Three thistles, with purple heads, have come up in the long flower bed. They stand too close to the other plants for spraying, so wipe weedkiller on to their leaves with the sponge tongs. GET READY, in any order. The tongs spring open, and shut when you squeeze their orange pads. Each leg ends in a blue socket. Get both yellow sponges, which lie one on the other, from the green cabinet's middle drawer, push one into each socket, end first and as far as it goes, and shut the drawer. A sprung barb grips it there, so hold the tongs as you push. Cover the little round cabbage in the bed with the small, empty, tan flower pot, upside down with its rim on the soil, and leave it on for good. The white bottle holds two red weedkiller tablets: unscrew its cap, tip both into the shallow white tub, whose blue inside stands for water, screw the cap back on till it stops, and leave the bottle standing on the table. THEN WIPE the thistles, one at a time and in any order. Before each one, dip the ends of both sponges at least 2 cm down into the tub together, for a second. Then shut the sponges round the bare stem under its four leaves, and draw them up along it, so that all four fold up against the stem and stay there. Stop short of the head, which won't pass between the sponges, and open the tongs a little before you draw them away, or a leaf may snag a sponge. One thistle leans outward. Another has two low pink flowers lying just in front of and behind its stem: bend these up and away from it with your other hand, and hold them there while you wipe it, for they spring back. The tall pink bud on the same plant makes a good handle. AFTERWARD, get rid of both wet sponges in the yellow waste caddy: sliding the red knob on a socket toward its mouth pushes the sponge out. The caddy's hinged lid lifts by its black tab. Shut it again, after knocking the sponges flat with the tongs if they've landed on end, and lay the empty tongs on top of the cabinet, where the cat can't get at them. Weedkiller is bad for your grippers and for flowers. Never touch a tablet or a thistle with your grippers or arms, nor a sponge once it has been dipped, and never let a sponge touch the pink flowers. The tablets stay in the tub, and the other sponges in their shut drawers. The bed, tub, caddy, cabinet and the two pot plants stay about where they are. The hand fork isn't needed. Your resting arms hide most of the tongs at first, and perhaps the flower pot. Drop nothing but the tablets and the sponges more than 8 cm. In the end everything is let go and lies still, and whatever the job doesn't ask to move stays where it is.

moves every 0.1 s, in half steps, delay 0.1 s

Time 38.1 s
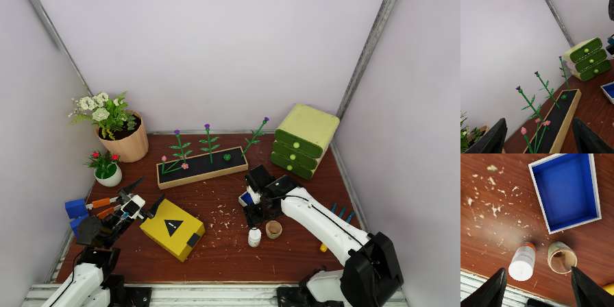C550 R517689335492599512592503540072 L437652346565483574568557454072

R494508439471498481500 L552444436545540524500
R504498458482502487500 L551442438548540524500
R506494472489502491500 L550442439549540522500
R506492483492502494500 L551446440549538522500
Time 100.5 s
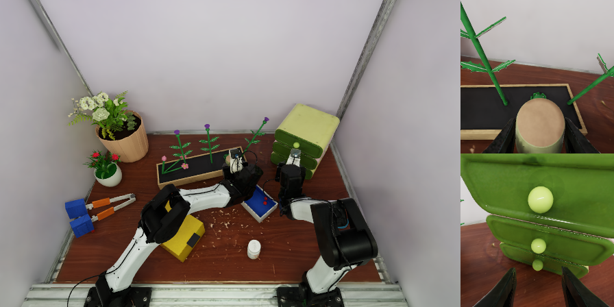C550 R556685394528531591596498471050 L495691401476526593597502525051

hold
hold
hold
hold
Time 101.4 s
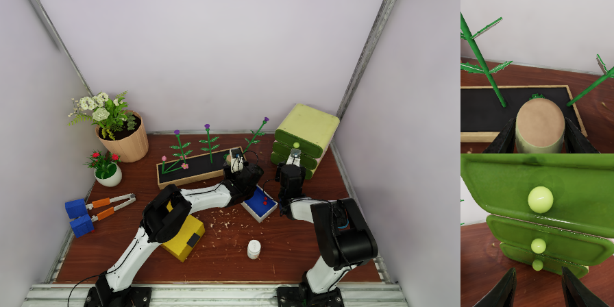C550 R556685394528531591596498471050 L496690405475525594597501525051

L484506568
L490514551
L498520538497506500500
L501526533497506500500
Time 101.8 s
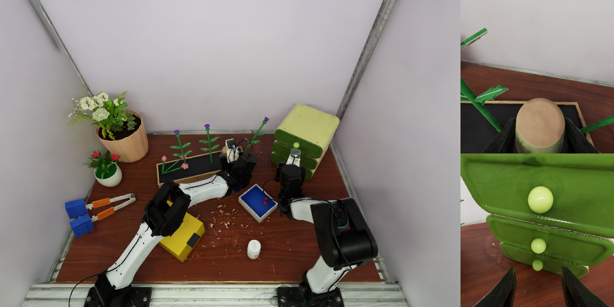C550 R556685394528531591596498471050 L491691414473525593596502528051

L501530527499506499500
L501528521
L498524518
L498524516
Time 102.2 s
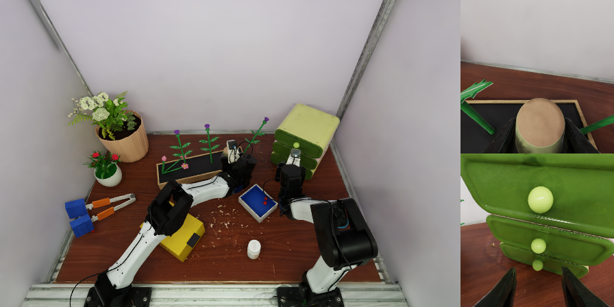C550 R556685394528531591596498471050 L492694416474525593596502526051

L497528514
L495534513
L496540510
L494540508493504501500
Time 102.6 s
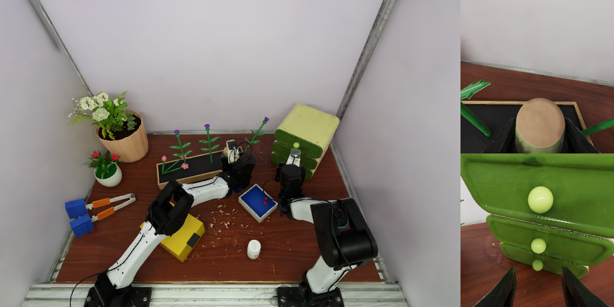C550 R556685394528531591596498471050 L493694416475523594597500526051

L494540508493504501500
L493540507491504503500
L493540507491504503515
L493540507491504503515
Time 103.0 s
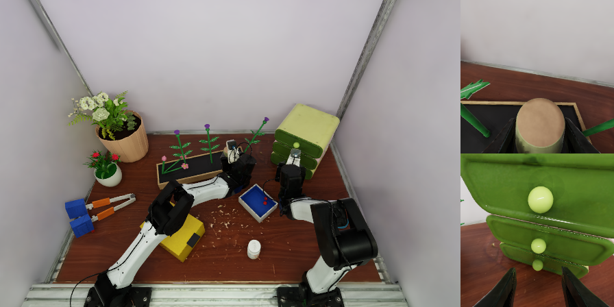C550 R556685394528531591596498471050 L493694416475523594597499526055

L493540507491504503510
L494534506493502504500
L496522504
L500506500
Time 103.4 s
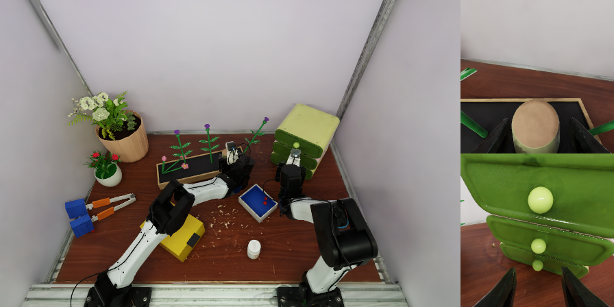C550 R556685394528531591596499471050 L491699417475526593597502525065

L504496499
L501492499
L501490499
L501490499
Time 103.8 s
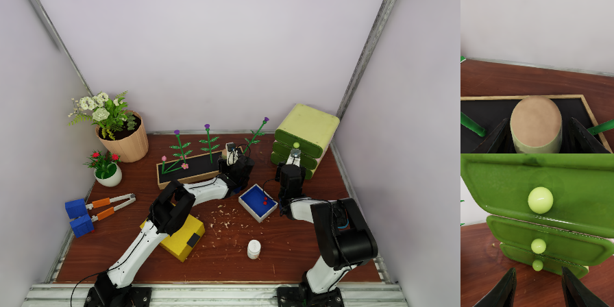C550 R556685394528531591596499471050 L491700417475526593597503525065

L501490499
L503490500
L503490500
L501490501
L501490501
L501490501
L501490501
L501490501
L501490501
L506486478
L512482455
L511476437
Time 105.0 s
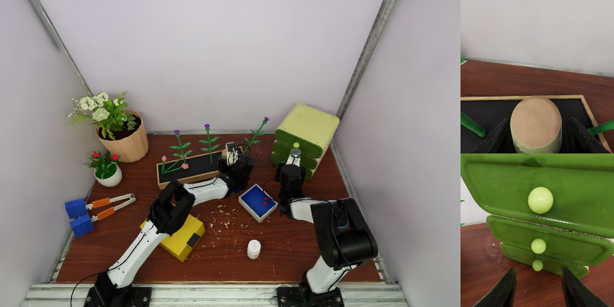C550 R556685394528531591596499471050 L491700417475527593597503525065

L519460424
L519430427504498496500
L511410434506496494500
L501420452504496496500
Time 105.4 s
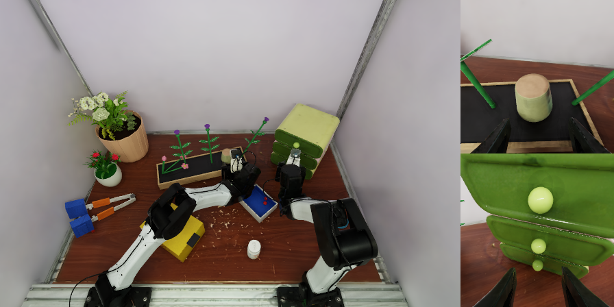C550 R556685394528531591596499471050 L497696405477527593597503523065

L484432446497496506500
L476446434488498514500
L476466443488500517500
L465472437483502522500
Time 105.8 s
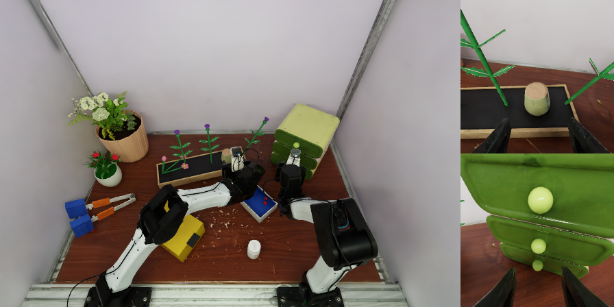C550 R556685394528531591596499471050 L496687399476528593597504523065

L448482431477504531500
L448492442478502529500
L439488445474504531500
L432488449472504532500
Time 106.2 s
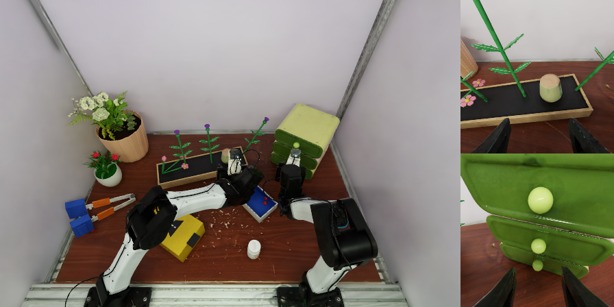C550 R556685394528531591596499471050 L491683391475534591596517521065

L437494455474504528500
R498498504500510500500 L429492460472504529500
R497498506500520500500 L420496463468506530500
R500498506499522501500 L423502466470506529500
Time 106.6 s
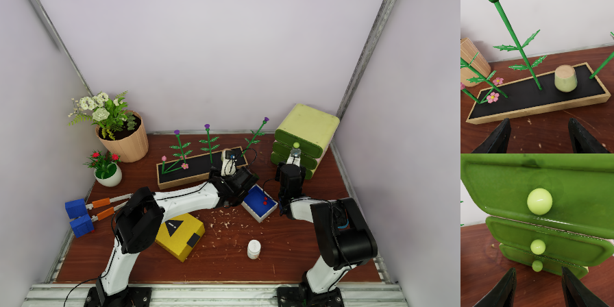C550 R556683395531530590595499468050 L482681384471541587593533515065

R499506501499526501500 L412500471468506530500
R504510499496532501500 L406498474465506530500
R504514496494532500500 L411502474467506529500
R506512497494532500495 L409502477465506527500
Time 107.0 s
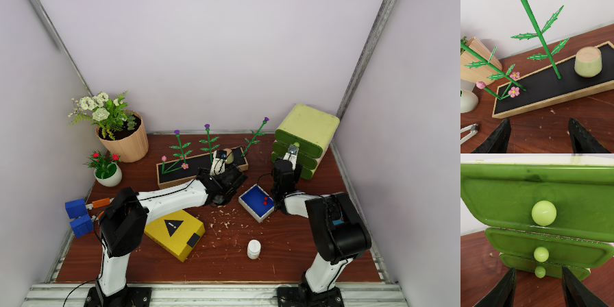C550 R554682397540529587591500458050 L470679381467549581589546509065

R510512496494534500495 L407504475463508527500
R510514496494532500500 L410508475464508526500
R517520503493522498500 L406508474463508525500
R524526508493514498500 L404510472460508525500
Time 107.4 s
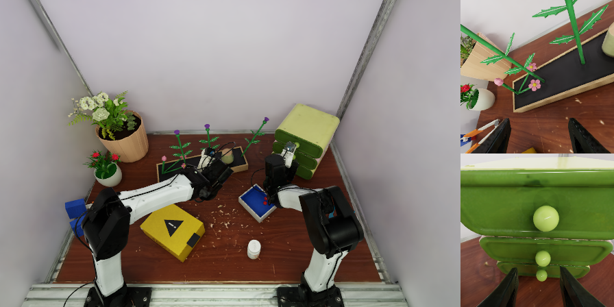C550 R554682399550529582585501448045 L459678380463555575584554502065

R528526512493510498500 L410512472460510522500
R527524516493508498500 L407514472459510520500
R525518518496506498500 L406516468457512519500
R519516517 L412516468459512517500
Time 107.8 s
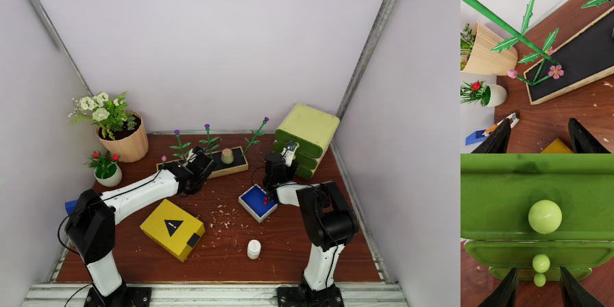C550 R557685402554530579583500444045 L443678379458564564578561489065

R514514512 L412518468457514516506
R510510510 L412520468454516513506
R507506510 L416522467456516512500
R504504507 L416522464456518509500
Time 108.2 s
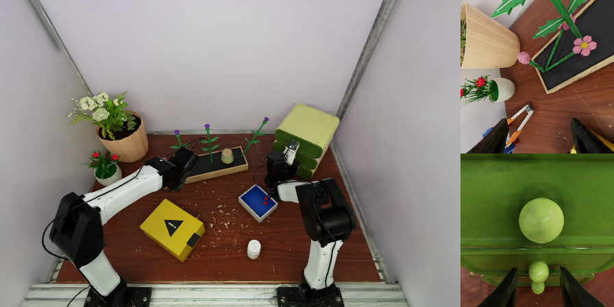C550 R559686404554531578582499443045 L431679377456571555575563478070

R503506503 L417524463455522505500
R503506500 L426524463456522503500
R503506500 L426524463456524500500
R503506500 L427528462456526498500
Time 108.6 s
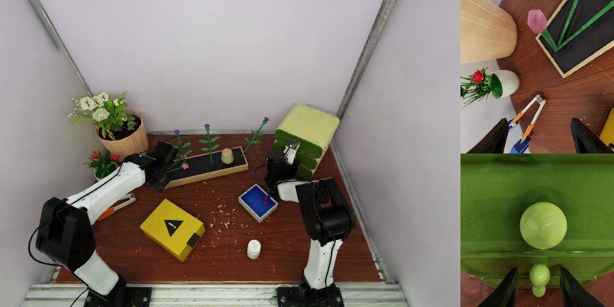C550 R559686404554530578582500443045 L415681375457580542571558461070

R503506500 L436528462458524496500
R501506499 L436530462458526493500
L436532462456530489500
L447528465464528488500
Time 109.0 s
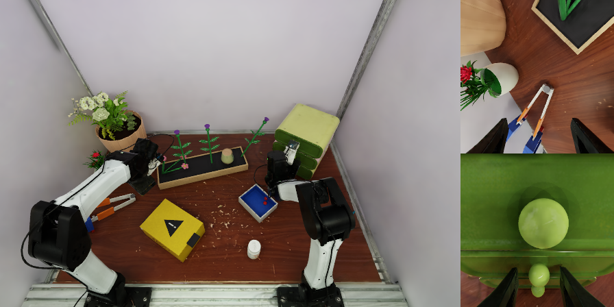C550 R560687404554531578582499443045 L404683372461587531569550448070

R500502500500500500495 L446532466462530484500
R500500500500500500495 L447536468459532478500
R500502500500500500490 L462532472465528481500
R500500500500500500490 L461542476464526477500
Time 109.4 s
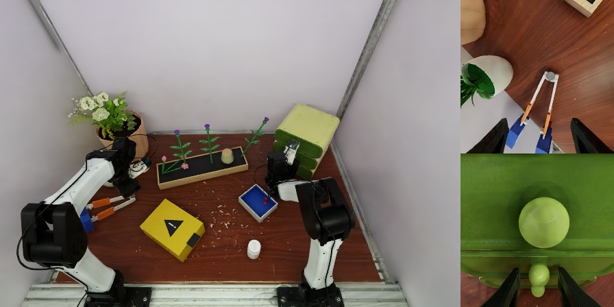C550 R560687404554531578583499444039 L392686369469593520567537435070

R500500500500500500490 L465552475460530472500
R501500499500500500490 L471558475458528468500
R501500499500500500490 L471558472460522469500
R492500486500500500491 L489550474465520469500
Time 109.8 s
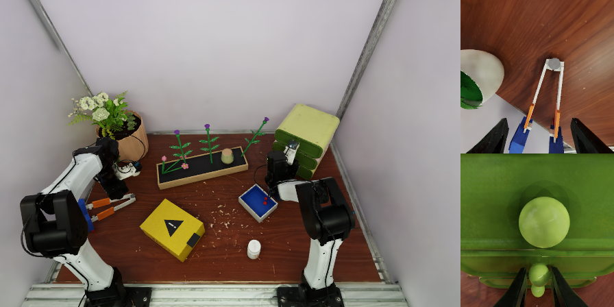C550 R560687404554531578583499444025 L383692367479597507564519426070

R481500471500500500494 L501544475470518471500
R469500450500500500495 L508532476476512478500
R459500428500500500495 L512522478483508483500
R451500417497500500505 L515514481488506487500
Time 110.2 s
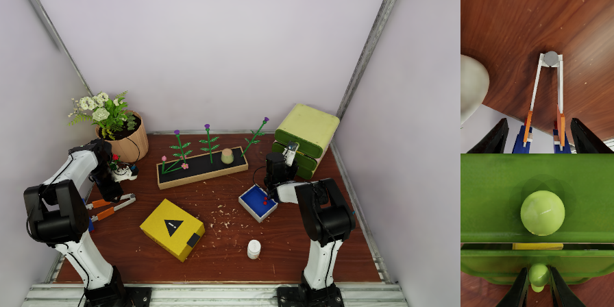C550 R557687400554530579583499444023 L380697366488599497560505420070

R450500415 L515510483489504488500
R450500415 L513510485490504490500
R450500415 L513512485490502490500
R465498437 L510512485492502491500
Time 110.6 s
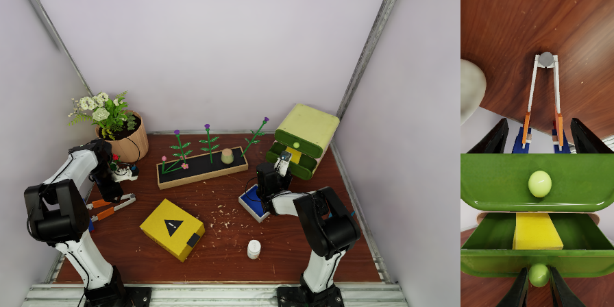C550 R549687389554530579583499444023 L381698366490599495559502419070

R469498441 L506510489494500494500
R472498447 L503504492
R470498443 L500504494
R478498454 L502504496
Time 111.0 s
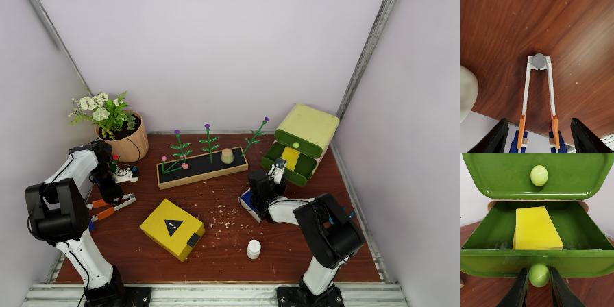C550 R544687383554530578582499443023 L381698365492600493559499419070

R483496459 L500504497
R484496463 L500504497
R484496463 L500504497
R487496466 L500502497
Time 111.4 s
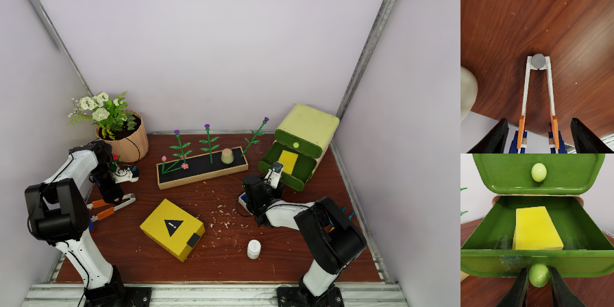C550 R541687378554530578582498443023 L382698364493599493559499419070

R489496466
R489496466
R489496466
R489496469
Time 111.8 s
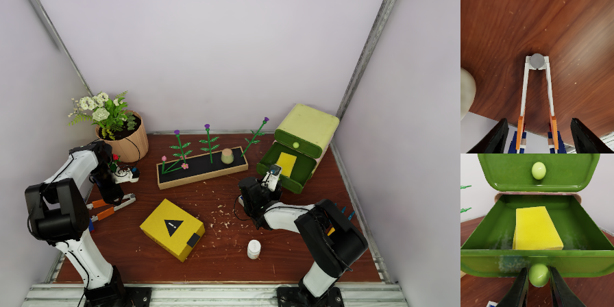C550 R539687376554530578582498443023 L382699364493599493559498419070

R495496474
R498496480
R499496482
R500496483
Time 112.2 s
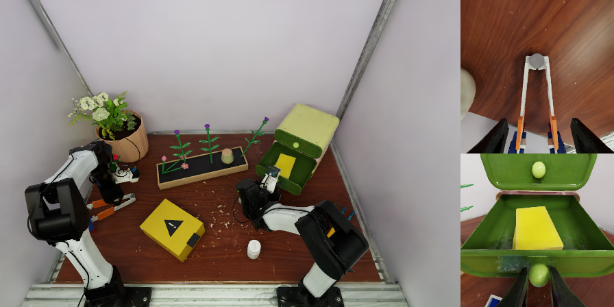C550 R538687375554531578582498443023 L382699364493599493559498419070

R500496483
R500496483
R500496486
R503496492
R504496496
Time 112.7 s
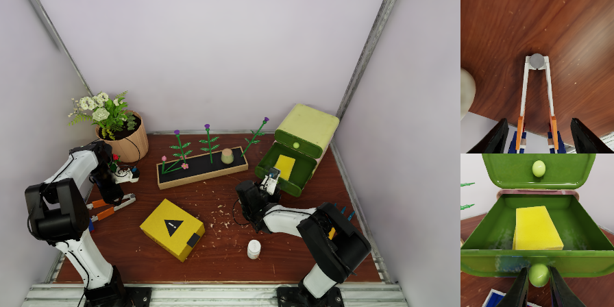C550 R538687373553531579583498444023 L382699364493599493559498419070

R504496499
R504496499
R503496500
R503496500
R503496500
R503496500
R503496500
R503496500
R503496500
R503496500
R503496500501502499528 L496528498500500500496
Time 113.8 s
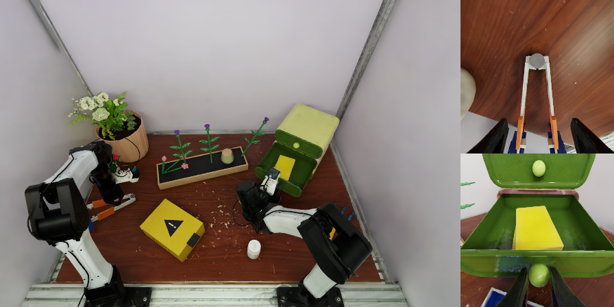C550 R538687372553531579583498444023 L382699364493599493559499419070

R503496500501502499528 L490556496
R500500500501502501517 L490562496500500500494
R496508504 L487552504
R494510503 L488532514
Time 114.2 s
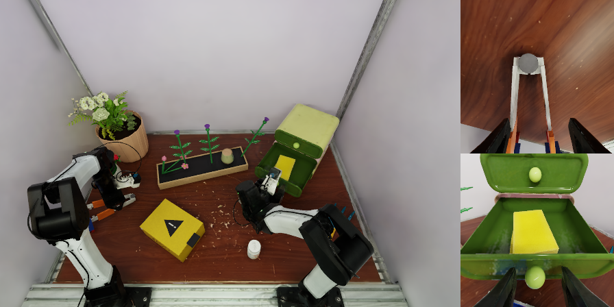C550 R539685372556529578582497443050 L381706362493599492559498419063

R494508503 L493530507
R486488494 L496526498
R478466485 L499522493
R455470479484494507500 L500520486492500497500
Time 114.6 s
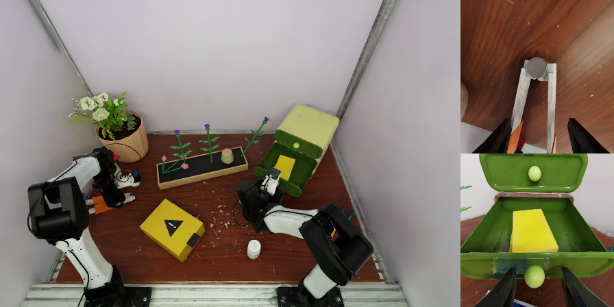C550 R537685371555530578582497443050 L380707365491600497559503419063

R443482475470492509500 L502520484492500497500
R447490476456492512500 L503518483490500496500
R457502472443490510500 L502518482490498496500
R477498475435492510514 L503516480490498496500
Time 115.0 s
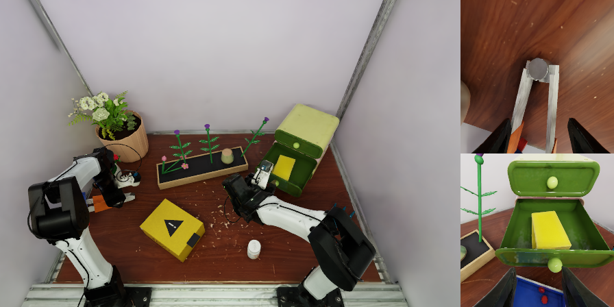C550 R527675372548542577585499447050 L379707366491600498559504419063

R488494478432492510514 L505514479490498496500
R507486485430492514521 L506514478490498496500
R523484489430492517514 L506514478490498496500
R540496498432488521515 L506512478490500496500
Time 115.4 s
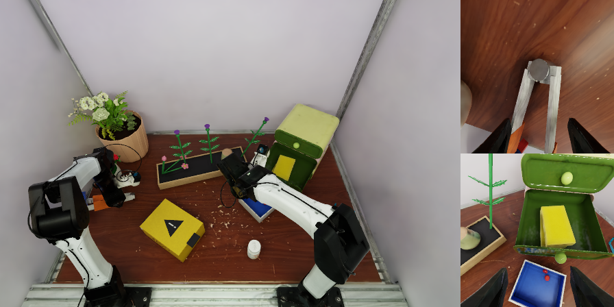C550 R525667374541564565587496450076 L379708366490600498559504419063

R545506504434484524508 L506512478489500494500
R552536508439482525505 L508512476487498495500
R545552512446482524500 L508512476487498495500
R532558511453480523500 L506510475487498495500
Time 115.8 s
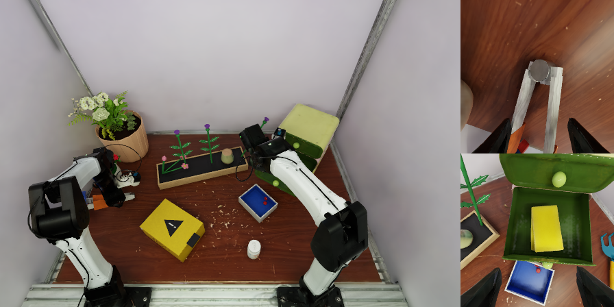C550 R535664378532580550587496451084 L379708367490600499558505419063

R517554509464482520500 L508510473487498495500
R508544509474484519500 L509510472487498495500
R503536506481488515500 L509508472487498495500
R501532507486490514500 L509508472487498495500
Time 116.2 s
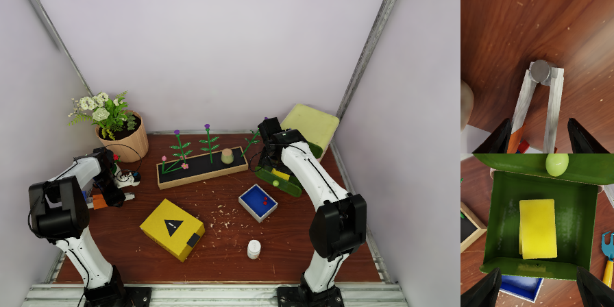C550 R541672380523590537589496455084 L379708367490600499558505419063

R501528510487492512500 L509510472487498495500
R504524510490494510500 L509510472487498495500
R503522511490494510500 L509508472487498495500
R501520510493494510500 L509508472487498495500
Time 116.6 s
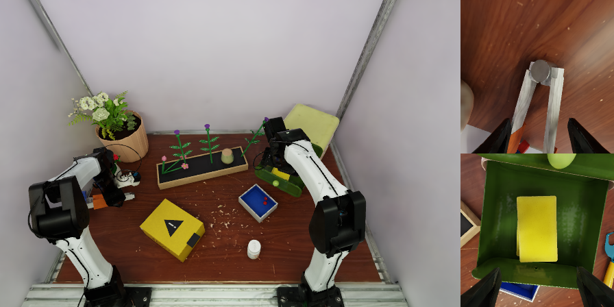C550 R543674381520592534590497456084 L379708367490600499558505419063

R503520511493496510500 L509508472487498495500
R501518510494496508500 L509508472487498495500
R497516508496496507500 L509508472487498495460
R493512507497496506500 L509508472487498495460
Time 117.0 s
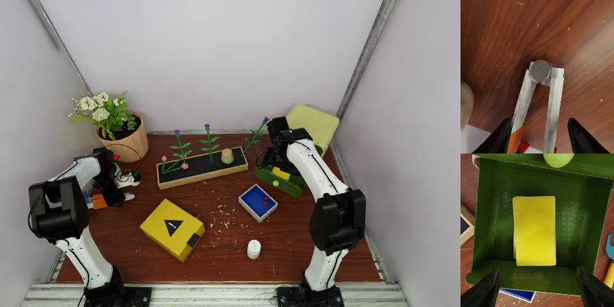C550 R545676381518593531590498456084 L378708368490599500558506419046

R493510507497496506500 L512510466485498493460
R493510507497496506500 L506494494497498497475
R493510507497496506500 L498476527514500503486
R496508507 L494474534518500505500
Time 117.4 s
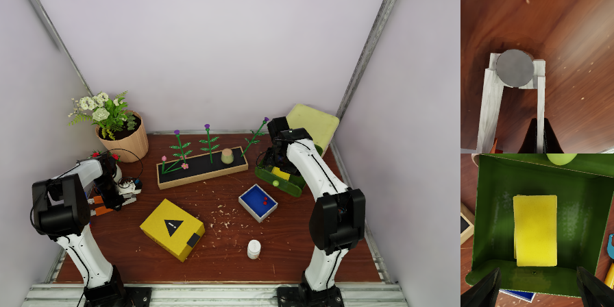C550 R544677381516594531590498457084 L381713359495599485559491420004

R497502506 L492474535517500506500
R498498504 L492474532517500506500
L494476528515500505497
L495482518510500504497
